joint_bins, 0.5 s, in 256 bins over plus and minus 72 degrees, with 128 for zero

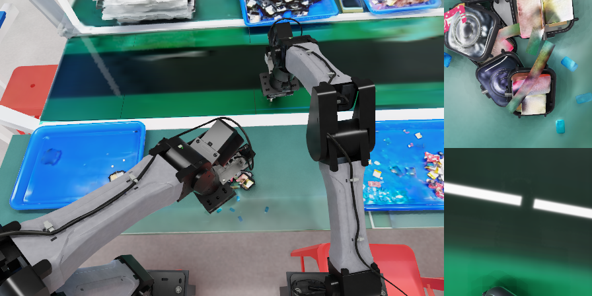R joints 10 144 123 -52 1 -1, 542 -118 7, 27 5 -96, 18 -98 0, 31. L joints -41 79 52 -50 -2 13, 211 51 88, 20 -11 -97, -80 -60 -9, 57. Camera -3 0 702, 46 5 -89, 2 -100 -5

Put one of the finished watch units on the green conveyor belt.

128 128 128 128 128 128 198 128 128 128 128 128 128 159
